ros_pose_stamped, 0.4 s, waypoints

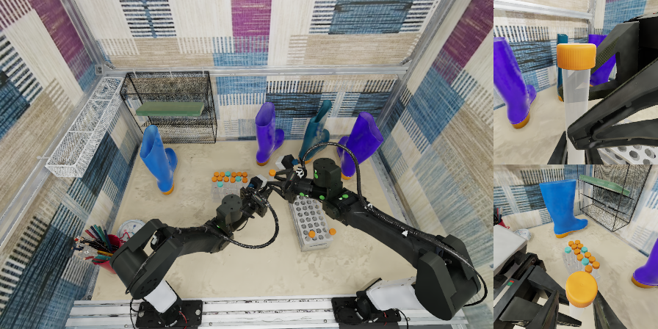R 335 -24 246, 47 83 -30, 87 -50 -1, 34. L 334 -17 202, 71 -71 -4, -71 -71 0, 14. Camera -114 60 889, 62 0 -78, -2 -100 -1
right_pose: {position: {x: 0.3348, y: -0.0242, z: 0.2455}, orientation: {x: -0.698, y: -0.402, z: -0.511, w: 0.299}}
right_gripper: {position: 0.0342}
left_pose: {position: {x: 0.3342, y: -0.0170, z: 0.2022}, orientation: {x: 0.665, y: -0.275, z: 0.641, w: 0.267}}
left_gripper: {position: 0.0138}

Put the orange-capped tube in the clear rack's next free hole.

right_pose: {position: {x: 0.3337, y: -0.0249, z: 0.2489}, orientation: {x: -0.696, y: -0.402, z: -0.515, w: 0.299}}
right_gripper: {position: 0.0346}
left_pose: {position: {x: 0.3343, y: -0.0169, z: 0.2022}, orientation: {x: 0.665, y: -0.275, z: 0.641, w: 0.266}}
left_gripper: {position: 0.0072}
